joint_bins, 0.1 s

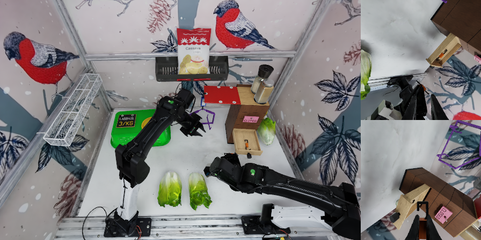R joints 63 66 53 -49 55 -56, 236 -151 206, 84 -13 -52, 53 33 78, 10. L joints -34 117 128 -75 35 -75, 331 -33 261, -3 -66 -75, 56 -63 54, 18. Camera -130 67 884, 66 0 -75, -2 -100 -1

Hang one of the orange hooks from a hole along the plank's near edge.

130 137 130 133 134 117 0 128 130 131 122 136 120 48
